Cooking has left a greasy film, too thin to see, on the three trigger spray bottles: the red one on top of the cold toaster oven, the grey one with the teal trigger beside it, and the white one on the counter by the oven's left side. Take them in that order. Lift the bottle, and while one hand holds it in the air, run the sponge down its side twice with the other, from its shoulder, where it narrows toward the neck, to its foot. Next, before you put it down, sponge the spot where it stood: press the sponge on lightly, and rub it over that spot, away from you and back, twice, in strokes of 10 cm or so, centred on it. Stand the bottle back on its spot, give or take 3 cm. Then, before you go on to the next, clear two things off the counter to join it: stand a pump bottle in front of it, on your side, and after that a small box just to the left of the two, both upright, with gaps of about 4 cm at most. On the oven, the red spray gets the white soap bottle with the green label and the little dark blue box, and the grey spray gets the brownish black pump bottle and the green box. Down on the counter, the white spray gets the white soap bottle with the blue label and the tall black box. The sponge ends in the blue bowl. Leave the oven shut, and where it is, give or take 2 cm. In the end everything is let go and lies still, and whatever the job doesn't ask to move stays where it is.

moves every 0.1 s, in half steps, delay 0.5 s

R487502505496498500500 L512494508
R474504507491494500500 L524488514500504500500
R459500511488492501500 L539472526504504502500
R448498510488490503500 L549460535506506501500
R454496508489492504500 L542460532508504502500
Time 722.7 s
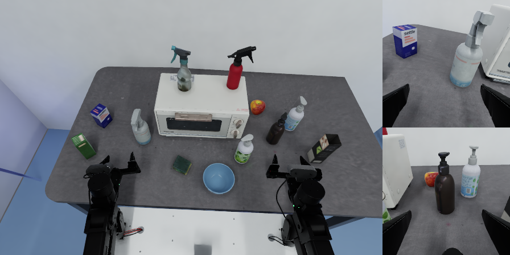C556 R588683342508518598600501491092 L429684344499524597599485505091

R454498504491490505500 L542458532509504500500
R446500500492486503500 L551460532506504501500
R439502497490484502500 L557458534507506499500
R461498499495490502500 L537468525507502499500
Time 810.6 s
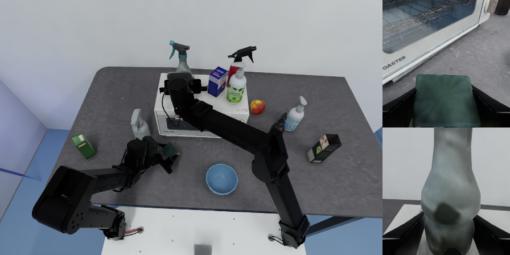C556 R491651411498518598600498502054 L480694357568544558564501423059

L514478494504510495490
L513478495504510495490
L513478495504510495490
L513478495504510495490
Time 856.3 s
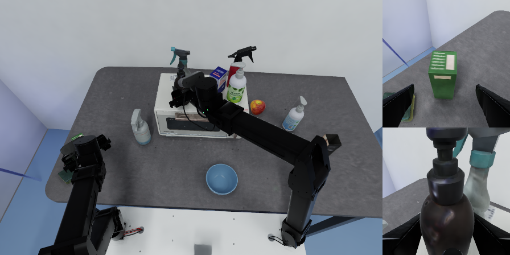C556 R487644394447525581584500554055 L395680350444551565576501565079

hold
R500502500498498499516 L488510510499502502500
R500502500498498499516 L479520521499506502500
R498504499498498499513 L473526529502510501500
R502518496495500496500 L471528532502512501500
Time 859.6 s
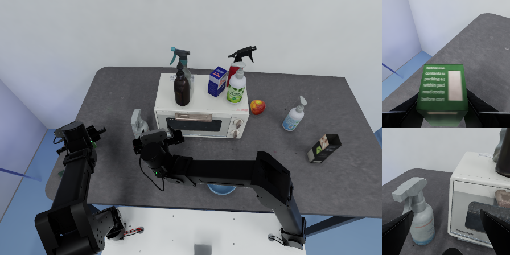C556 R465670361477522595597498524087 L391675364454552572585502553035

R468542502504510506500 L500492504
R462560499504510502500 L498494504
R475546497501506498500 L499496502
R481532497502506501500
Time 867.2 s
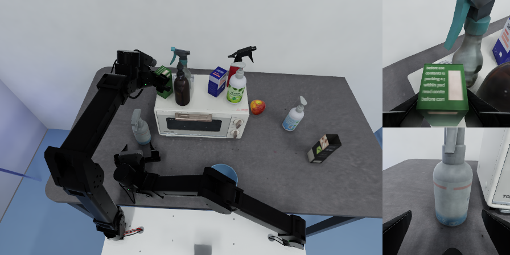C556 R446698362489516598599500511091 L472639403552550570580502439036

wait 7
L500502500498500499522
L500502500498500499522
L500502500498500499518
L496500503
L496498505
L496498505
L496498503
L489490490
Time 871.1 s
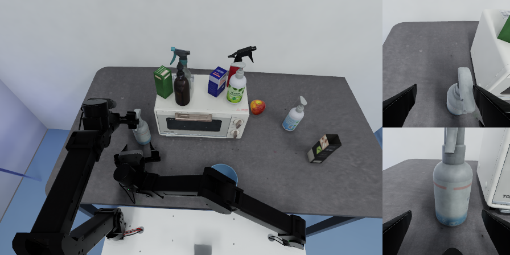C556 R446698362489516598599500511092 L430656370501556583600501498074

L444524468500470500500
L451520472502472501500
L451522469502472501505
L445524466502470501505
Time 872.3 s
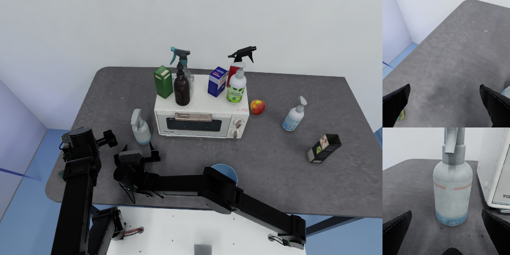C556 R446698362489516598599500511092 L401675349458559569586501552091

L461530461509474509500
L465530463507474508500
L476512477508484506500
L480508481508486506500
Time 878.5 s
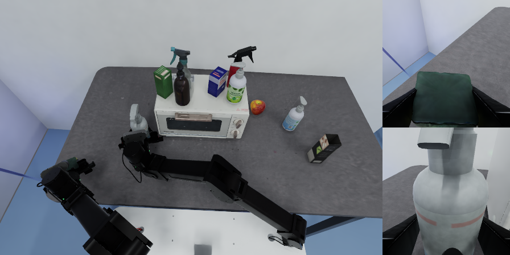C556 R446690378480516597598500521063 L382688336452545575585502553059

L508484502502506501490
L505488503
L503492504
L501494503
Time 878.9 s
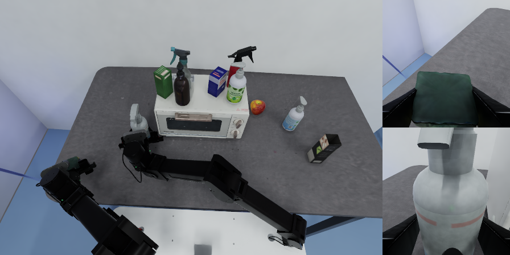C556 R446690378480516597598500521063 L385686336455545578587501549059

L501492503
L499492502
L499492502
L499494502
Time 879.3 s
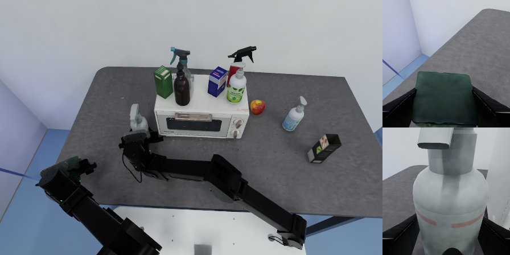C556 R446691378480516597598500521063 L386685336457545578588501548058

hold
hold
hold
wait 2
R501496494501494498490 L511496501500506500490
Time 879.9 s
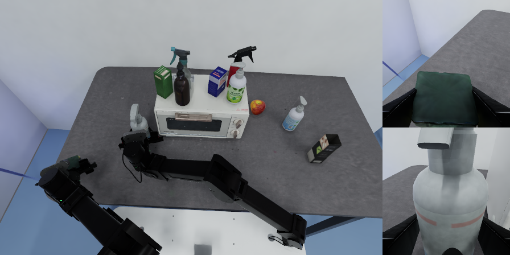C556 R446691378480516597598500521063 L385684336457544579588501547058

R504492487501488498490 L521494499502512501490
R505482476502476501490 L537488498504522502490
R506474470503468504490 L550486498504530502490
R511468468503460504490 L563482498504538502490
R515466465503456504490 L571480497505542503490
R520464468503456504490 L573480496506542501490
R521462466505454504490 L573482496507544499490
R523462462505452504490 L571482497507544499490
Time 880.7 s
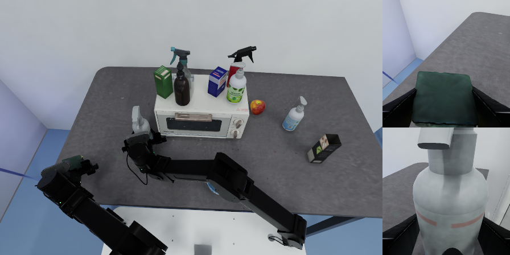C556 R449689374469518593595498532063 L391681336466541584593502537058

R526462460505452504490 L572480495507544499490
R530460457505452504490 L570480494507542499490
R531458455505452503490 L570480494508544497490
R530458452505450503490 L570480494508544497490
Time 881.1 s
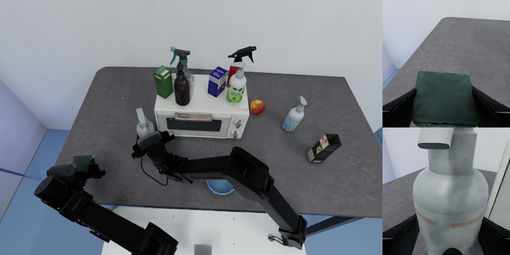C556 R454684368446518582583499555063 L403677335488537592599502512058

R532460449505450504490 L570480494509542495490
R534462448503450504490 L574478494509542495490
R534464448504450502490 L575476492507542495490
R534466448504450502490 L577474493506542496490
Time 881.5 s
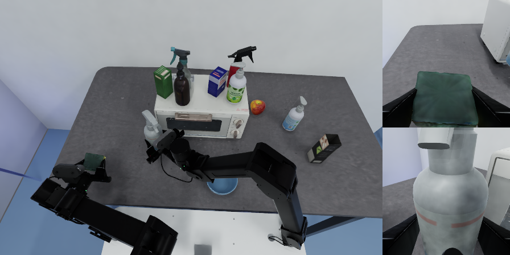C556 R462679361426518564565499576063 L415672335514533593599502485058

R534470448504448500490 L580474492505542494490
R535472451504448500490 L578472491506542492490
R537472451504448502490 L579470489504540491490
R522484464502464501490 L551480492502524492490
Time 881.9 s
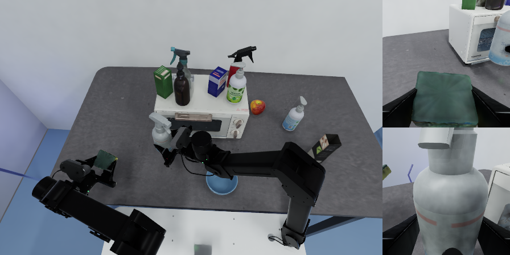C556 R471671352409517538539500592063 L430667335542528586589503455058

R520484463502464501490 L547480490503522490490
R528478460502458501490 L561476485504530487490
R535468459504454502490 L570470479506536483490
R533470460504456502490 L568470475508536479490
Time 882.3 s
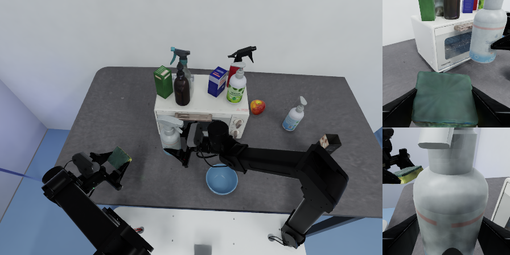C556 R477666347402517515515499599063 L443663334563525574575504434058

R524480465501464503490 L557476479505528480490
R519486467499470502490 L545480484502522483490
R510490476499480502490 L537482492500516487490
R504492482501488503490 L536486495499514488490
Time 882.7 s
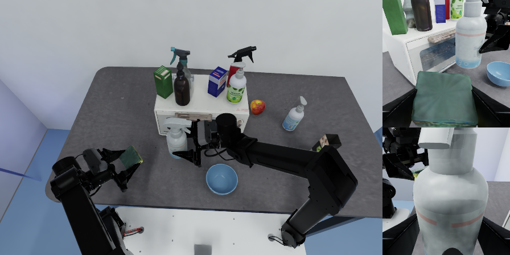C556 R484662341402517492492499600063 L456658331579517559559505419058

R502492487500490504490 L537488502498508490490
R502492487500492504490 L539490508497506492490
R502492487500492504490 L537486516496500494490
R502492487500492504490 L536486522
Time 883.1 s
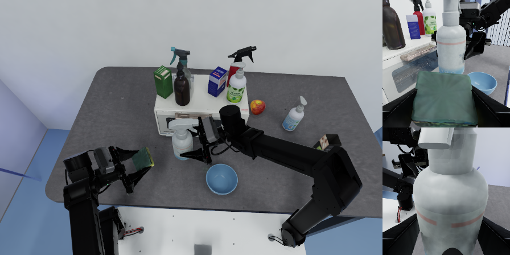C556 R486661338404518481481499598063 L465654328588508546546505411058

R501494489498492504490 L532486525496496498490
R501498494 L527484522
L522482519
L517486515
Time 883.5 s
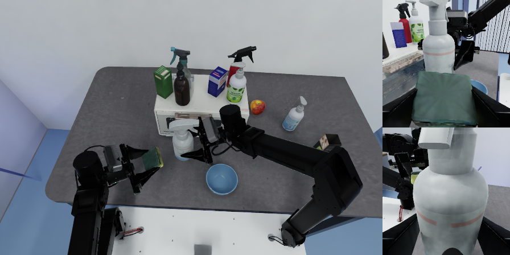C556 R486660338404518480480499598063 L472652328591504541541504409058

L514490513
L509494509
L507494508
L509492509
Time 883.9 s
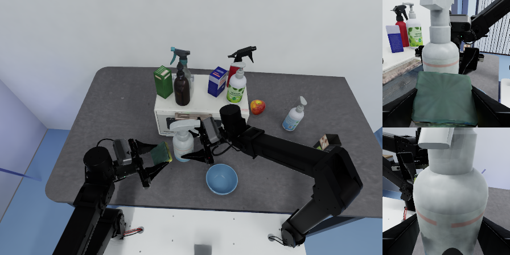C556 R486660336404516477477499597063 L478649331591505541541503409058

L511492510
L511492510
L508492506
R497500496 L503494504
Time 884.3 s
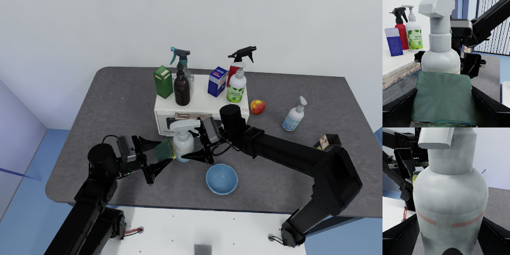C556 R486660336404516477477499597063 L481648332591505541541503409058

R495500496 L502494501
R496500494 L502494501
R496502494 L502494501
R496502494 L502496501
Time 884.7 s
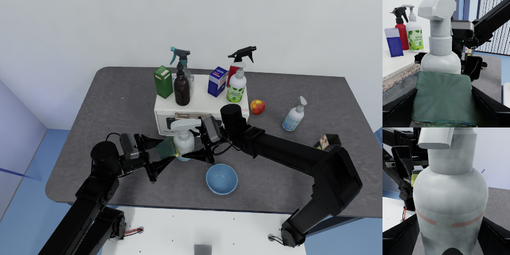C556 R487660338404516478477499597063 L482647334590506542542502409058

R496502494 L502496501
R496502494 L502496501
R496502494 L502496501
R496502494 L504482502
R496502494 L504470500
R497502492 L504474500
R497506492 L504482497
R497508492 L500504496
R497508492 L496520494
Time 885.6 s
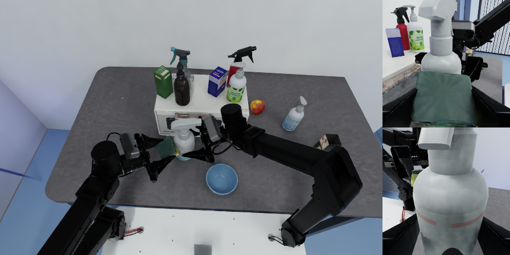C556 R487659338404515478478498597063 L482646334590506543543501410058

R497508492 L495544496
R498504495 L498564499
L503574499
R499496497 L504572500
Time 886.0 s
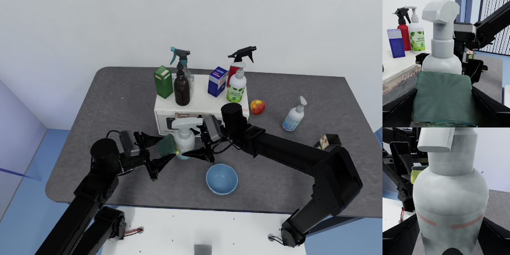C556 R487659338404515478478498597063 L482645334590506543543502410058

R499494497 L504574500
R498492495 L505580498494500499490
R499490493503496504490 L505570498493502501490
R497488492505494504490 L506558496493502501490
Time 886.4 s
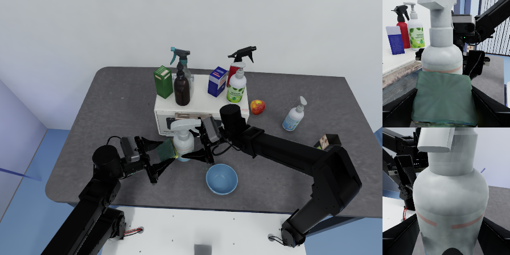C556 R487661337404517478477500597063 L481654334590503543543504410058

R498486490504494506490 L488534488495502502490
R497482488504492506490 L473518478495502502490
R501486494500496504490 L477480482
R505498507 L486456488493502501490
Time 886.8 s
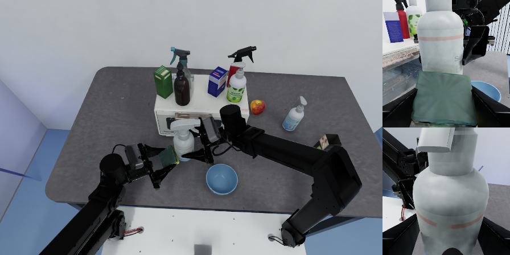C556 R487662338404518480480501598063 L482666335590503544544504410058

R504504511 L494426495
R503506508 L500416496493500501490
R502506505 L511424501493500501490
R502504505 L519438507493498501490
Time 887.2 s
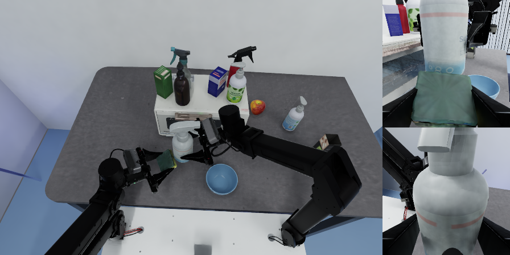C556 R486659335404515475475498597063 L478665332590503543543504410058

R501504503 L520464514493496501490
L519480516493496501490
L512498512493498501490
L504502506
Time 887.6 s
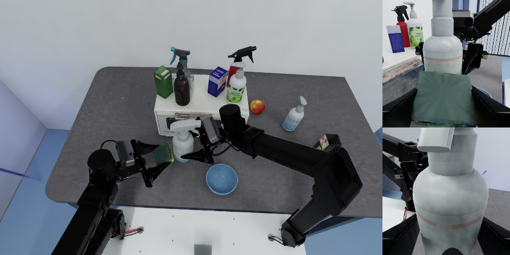C556 R486659336404516477476499597063 L480647332591502541541505409058

R496500494 L497522501
R496500494 L495538497
R497498492 L495560497
R497492496503496504490 L496574498495498502490
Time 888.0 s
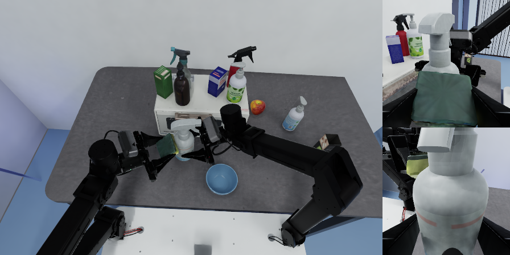C556 R487660338404516479478499598063 L482643334591504542542503409058

R497490496505496504490 L498558499492500503490
R497488496505496504490 L501550498492500503490
R499492497 L502542501
R499494497 L502550501
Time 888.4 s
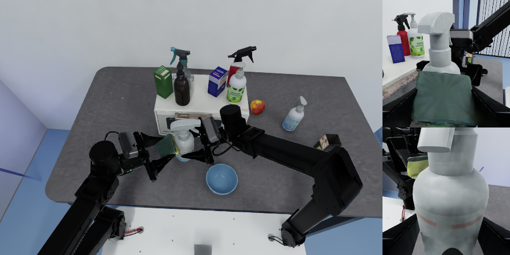C556 R487661337404518479479501598063 L481648334590502543543505410058

R499496497 L503544499
R500496496 L503540499495502502490
R500496496 L503538499495502502490
R498494495 L504536497492502503490
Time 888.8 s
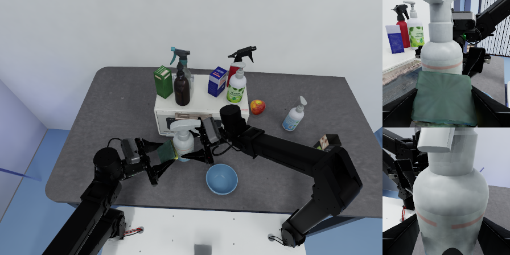C556 R487661337404517479478500598063 L481655334590502543543504410058

R498496495 L504534495492502503490
R498496495 L504536495492502503490
R498494495 L504538495492502503490
R496494494 L503532495490502502490
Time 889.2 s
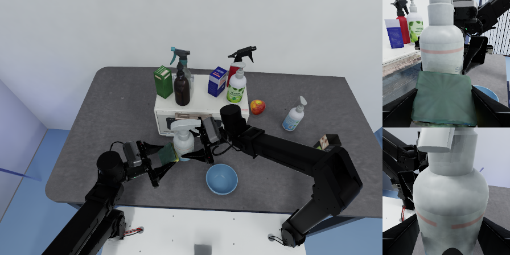C556 R487661338404517479479499598063 L481659334590502543543505410058

R496494494 L503526495490502502490
R496494494 L503522495490502502490
R496494494 L503520495492502503490
R496494494 L503520495492502503490
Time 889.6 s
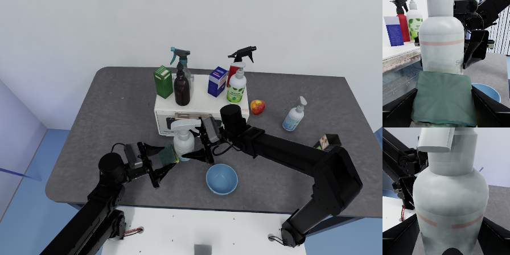C556 R487661338404517479479500598063 L482662335590501543543506410058

R496494494 L503520495492502503490
R496494494 L503520495490502502490
R496494494 L503520495490502502490
R496494494 L503520495492502503490
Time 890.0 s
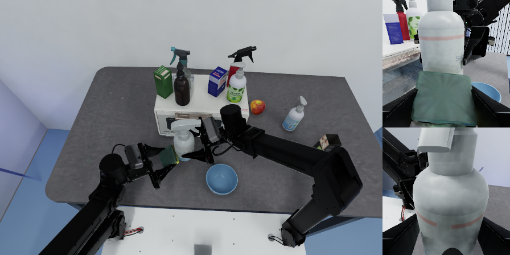C556 R487661338404517479479500598063 L482662335590501543543505410058

R496494494 L503534495492502503490
R496494494 L503550495490502502490
R496494494 L485546486489502504490
R497492492 L469534478492502503490
L452524481494498504490
R505506512 L443524485493494505490
R505508513497506496490 L450536507488486510490
R502508510497504496490 L460544527487480514490
R502508505 L464546547488472514490
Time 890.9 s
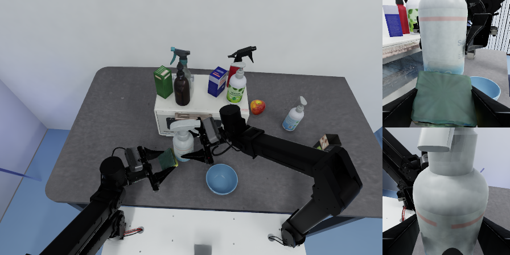C556 R486659335404515475475498597063 L479668333590503543543504410058

R500506504 L463548558489468517490
R501504503 L472534544494476513490
L468530542494476513490
L463534549491472513490
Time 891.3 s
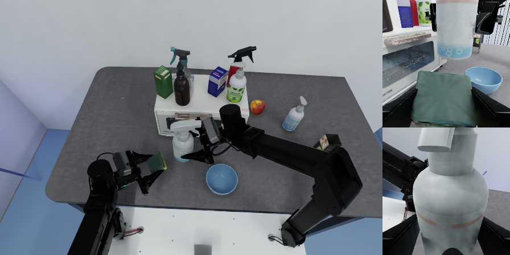C556 R486659336404515476476498597063 L469673334586509551551502414058

L468530542492474512490
L468532542493474510490
L465538549490472511490
L468532542491476509490
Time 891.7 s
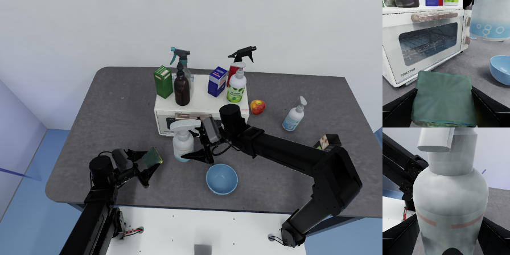C556 R486660336404516477476499597063 L462681344573522565566501425058

L467530544491474509490
L466536550487470509490
L471528541490476506490
L469528541490474506490
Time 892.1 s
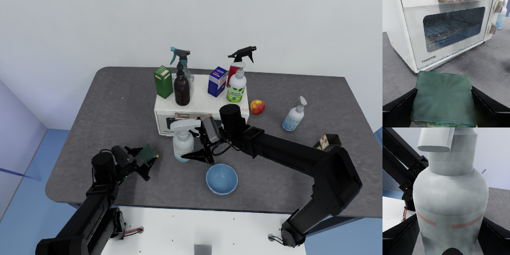C556 R486660337404516477476499597063 L457687351561531573576501435058

L467536544488472507490
L473528533491478505490
L481530520495486502490
L486536515495490502490
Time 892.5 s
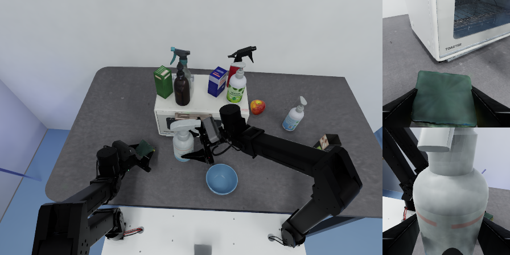C556 R486660337404516477476499597063 L451693360548539579585502448058

L487536514496490503490
L491518509499492502490
L496516503
L498520499
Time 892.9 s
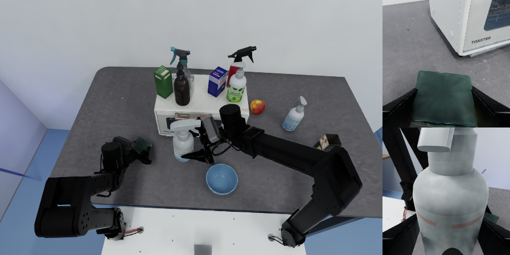C556 R486660337404516477476499597063 L446699366536546581591502458058

L497522496
L497518496
L497518496
L497518496
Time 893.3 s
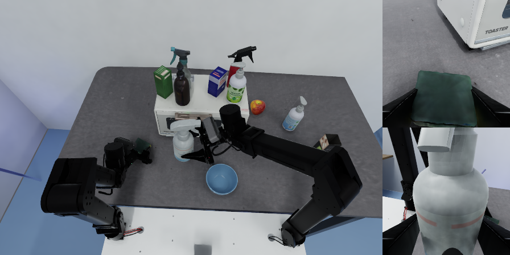C556 R486660337404516477476499597063 L445705368532548582593502462058

L497518496
L496516494
L495516491
L496516489494498499490
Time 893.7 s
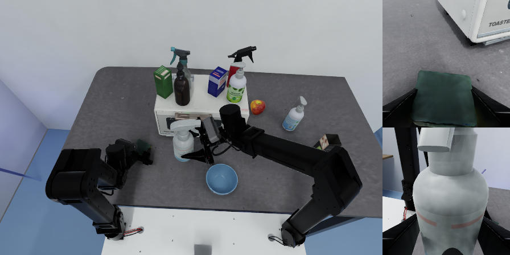C556 R486660337404516477476499597063 L445708368532548582593502462058

L497516488493498501490
L497516488493498501490
L497516488493498501490
L496516489493498501490
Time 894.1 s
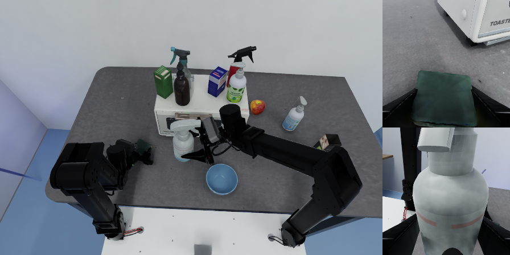C556 R486660337404516477476499597063 L445708369533545583592502462058

L498514490493498501490
L497514492
L497512492
L499512511
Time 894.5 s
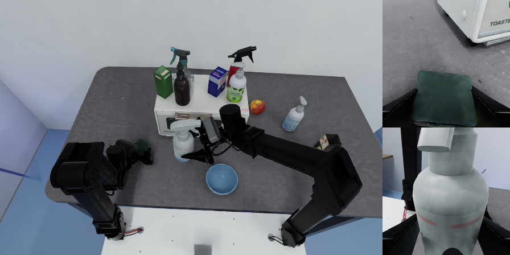C556 R486660337404516477476499597063 L445708369533545583592502462058

L498510530
L499510548
L498510555
L496510558
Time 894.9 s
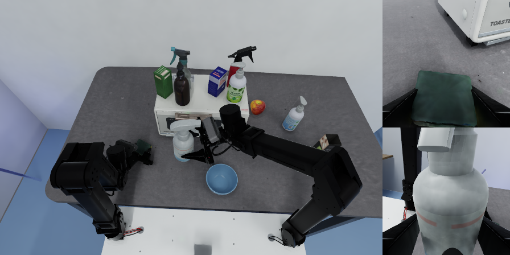C556 R486660337404516477476499597063 L445708369533545583593502462058

L496510558
L498508559
L499508557
L497508552
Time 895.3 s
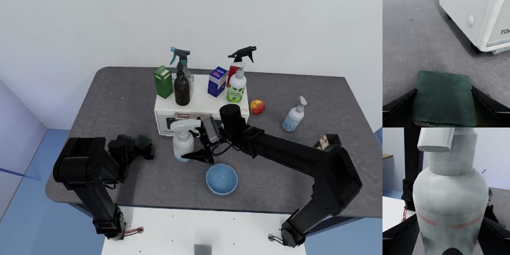C556 R486660337404516477476499597063 L446708379534545582592501462058

L498508546
L497510510
L496510476
L496510449
